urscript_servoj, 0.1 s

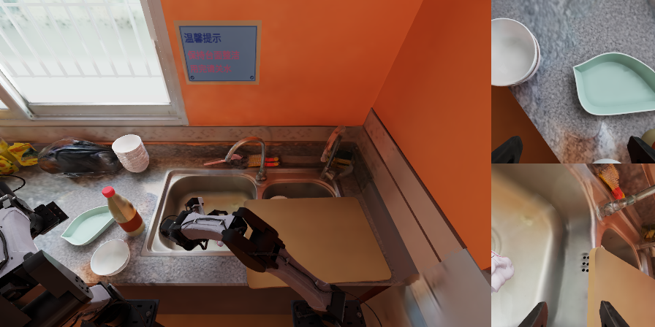R joints 66 142 111 -69 60 44, 309 31 54, 75 -45 -50, 10 -66 74, 45. L joints 50 69 61 -52 0 -4, 187 542 191, 30 39 -87, 81 -59 2, 90. Camera -124 -66 818, 68 0 -73, 0 -100 0
servoj([1.1520, 2.4823, 1.9300, -1.2017, 1.0506, 0.7758]) # right
rq_move(131) # right
servoj([0.8719, 1.2020, 1.0684, -0.9090, -0.0010, -0.0649]) # left
rq_move(5) # left

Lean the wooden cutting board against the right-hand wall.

servoj([1.1260, 2.4840, 1.8634, -1.1935, 1.1508, 0.7489]) # right
rq_move(140) # right
